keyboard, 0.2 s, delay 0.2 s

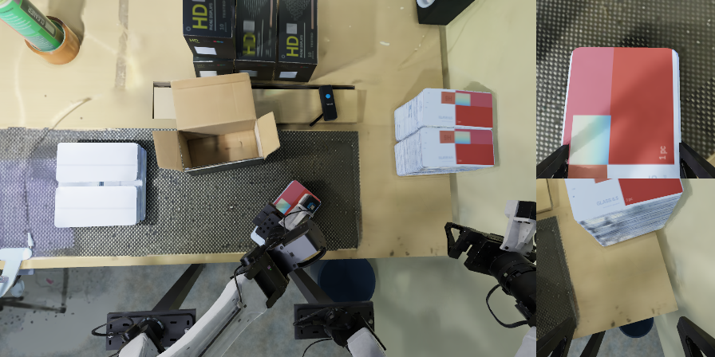R 466 554 -58, 11 88 47, 97 1 -25, 94. L 111 714 -35, 27 88 39, 78 4 -62, 90. Camera 769, 9 99 9, 100 -9 0

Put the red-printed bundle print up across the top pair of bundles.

L> a27 r3 s8 q2 x41
